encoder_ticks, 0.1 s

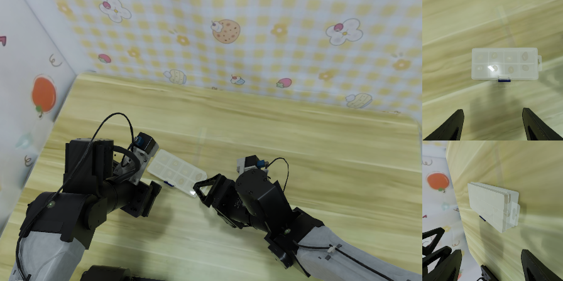R joints 46 83 28 19 -17 78, 217 69 73, 31 76 -57, -23 -52 -82, 69. L joints 1 52 38 -49 11 21, 221 203 115, 45 -17 -88, -38 -92 -1, 69. Camera 61 10 723, 40 9 -91, 11 -99 -5
2575,2995,2364,2260,1852,2941,69,2063,2642,2484,1492,2169,2288,69

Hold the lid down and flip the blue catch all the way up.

2561,2925,2369,2256,1836,2931,70,2062,2644,2467,1494,2170,2286,70
